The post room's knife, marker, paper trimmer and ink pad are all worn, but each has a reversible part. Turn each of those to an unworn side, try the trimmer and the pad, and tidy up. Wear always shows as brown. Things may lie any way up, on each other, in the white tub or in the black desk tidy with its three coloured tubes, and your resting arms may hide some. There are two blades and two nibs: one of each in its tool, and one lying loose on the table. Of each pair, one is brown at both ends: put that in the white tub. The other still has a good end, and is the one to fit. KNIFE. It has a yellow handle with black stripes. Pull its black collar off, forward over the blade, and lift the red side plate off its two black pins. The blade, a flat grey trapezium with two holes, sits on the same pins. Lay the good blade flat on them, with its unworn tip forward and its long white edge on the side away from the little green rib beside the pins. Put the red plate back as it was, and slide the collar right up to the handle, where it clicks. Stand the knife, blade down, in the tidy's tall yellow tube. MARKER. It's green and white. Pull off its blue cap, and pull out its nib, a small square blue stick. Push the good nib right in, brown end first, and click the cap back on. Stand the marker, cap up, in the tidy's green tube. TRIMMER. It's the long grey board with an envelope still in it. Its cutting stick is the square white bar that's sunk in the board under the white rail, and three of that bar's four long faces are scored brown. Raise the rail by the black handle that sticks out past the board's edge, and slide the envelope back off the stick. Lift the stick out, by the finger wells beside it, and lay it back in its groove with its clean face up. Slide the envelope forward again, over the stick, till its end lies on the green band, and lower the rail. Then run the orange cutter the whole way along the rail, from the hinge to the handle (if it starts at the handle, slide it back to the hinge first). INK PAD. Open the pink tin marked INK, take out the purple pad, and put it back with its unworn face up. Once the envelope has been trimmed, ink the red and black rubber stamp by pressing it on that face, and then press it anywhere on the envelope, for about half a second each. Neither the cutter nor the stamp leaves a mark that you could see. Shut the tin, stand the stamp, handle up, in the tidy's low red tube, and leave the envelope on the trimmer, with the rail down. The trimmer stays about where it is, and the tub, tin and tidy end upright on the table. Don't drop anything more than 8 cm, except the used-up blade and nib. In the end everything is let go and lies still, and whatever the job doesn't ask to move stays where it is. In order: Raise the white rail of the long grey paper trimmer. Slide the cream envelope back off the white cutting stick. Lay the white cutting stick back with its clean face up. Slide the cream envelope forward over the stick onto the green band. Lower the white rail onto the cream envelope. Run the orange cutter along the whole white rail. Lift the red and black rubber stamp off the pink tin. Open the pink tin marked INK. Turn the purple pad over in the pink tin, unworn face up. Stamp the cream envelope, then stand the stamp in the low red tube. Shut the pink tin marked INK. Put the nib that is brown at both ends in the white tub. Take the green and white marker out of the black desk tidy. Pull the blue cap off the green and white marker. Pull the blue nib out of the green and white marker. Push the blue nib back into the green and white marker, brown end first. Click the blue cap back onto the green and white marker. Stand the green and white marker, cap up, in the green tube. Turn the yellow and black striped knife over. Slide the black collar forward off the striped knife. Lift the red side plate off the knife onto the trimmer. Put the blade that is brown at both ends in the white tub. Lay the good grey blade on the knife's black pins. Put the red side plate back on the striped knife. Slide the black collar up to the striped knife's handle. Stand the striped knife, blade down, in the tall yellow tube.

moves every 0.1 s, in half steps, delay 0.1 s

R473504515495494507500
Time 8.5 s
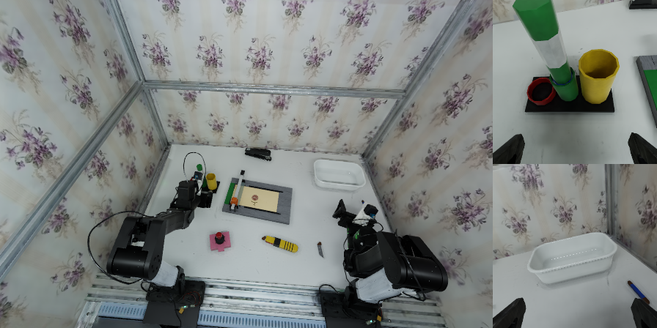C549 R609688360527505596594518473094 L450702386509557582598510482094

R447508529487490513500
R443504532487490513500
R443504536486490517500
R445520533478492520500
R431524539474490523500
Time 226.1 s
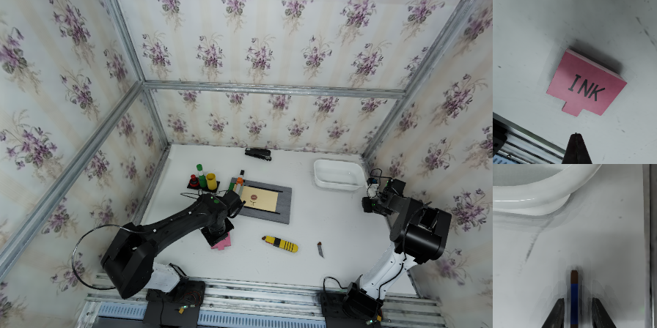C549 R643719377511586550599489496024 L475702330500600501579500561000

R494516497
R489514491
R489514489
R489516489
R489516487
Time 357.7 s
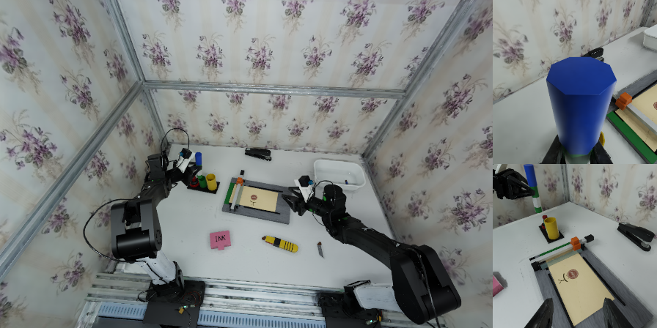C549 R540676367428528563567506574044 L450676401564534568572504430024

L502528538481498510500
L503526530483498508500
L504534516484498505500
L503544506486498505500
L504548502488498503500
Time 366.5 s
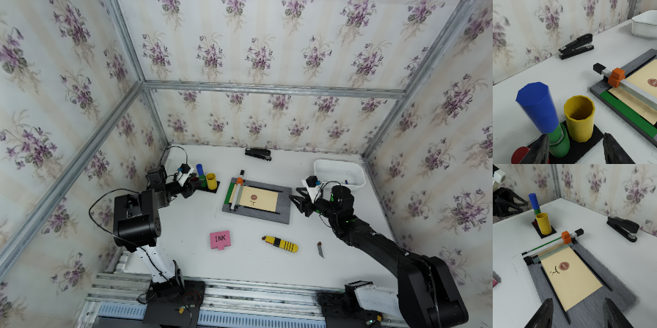C549 R548676366433531567572506569044 L450692395571531563565506424049

R566516454485504491500 L567528439489516529500
R563520448483502492500 L564532438489516531500
R561524448481500492500 L558534438489514529500
R554522451481498492500 L558536436487514531500
R544520452483496494500 L558536436487514531500
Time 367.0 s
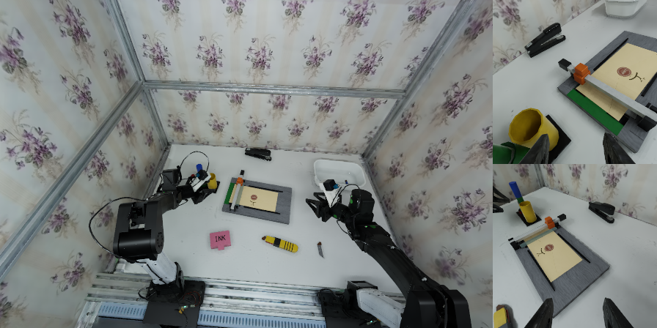C549 R564677361442539571579507561044 L465694385574544552552513415049

R536514456485496495500 L554534439489514531500
R517502466492494499500 L554534437489514531500
R500494476496492500500 L552534437489514533500
R491488485500490500500 L550534439489514533500
R489484489502492502500 L550532439489514533500
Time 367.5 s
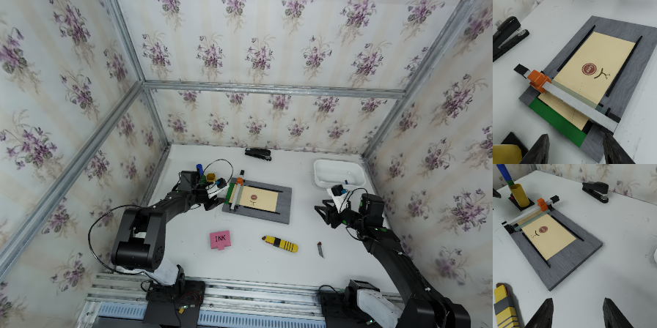C549 R572681355445547569581509559044 L480696375572558539536517408049

R491482493504492502500 L549528443491514533500
R491480493504492502500 L547520449493512533500
R491482495504494502500 L548514455495512533500
R496486496 L548510457497512532500
R498496498 L546512457497512530500
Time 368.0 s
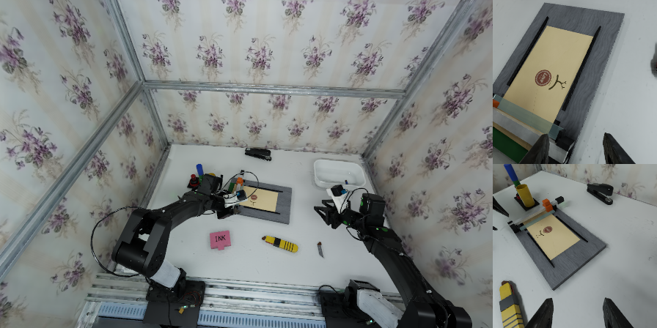C549 R570679354442546567579509561044 L494701363566571525518517403049

L546518455495510531500
L546526453491510533500
L544530454489508533500
L544530454489510535500
L542528454491510535500
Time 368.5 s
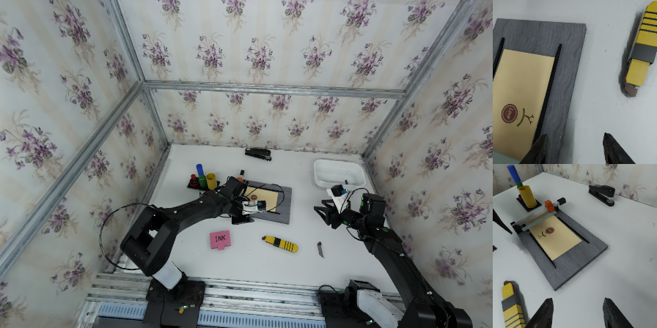C549 R570679354442546567578509562044 L509701353557581514500517402049

L540526456493508535500
L540528454493510535500
L540528452491510537500
L538528454493510537500
L538526452493510537500
